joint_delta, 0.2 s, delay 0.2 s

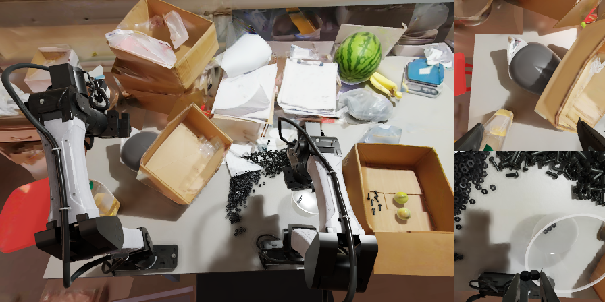R joints -6 62 53 -76 0 -12, 165 -246 136, 10 -1 -100, 11 -99 2, 18. L joints 13 77 99 -84 6 11, 273 280 312, 48 2 -88, 3 -100 -1, 92. Camera -177 -34 865, 55 0 -83, -3 -100 -2

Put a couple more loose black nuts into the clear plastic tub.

R236547389657433141495
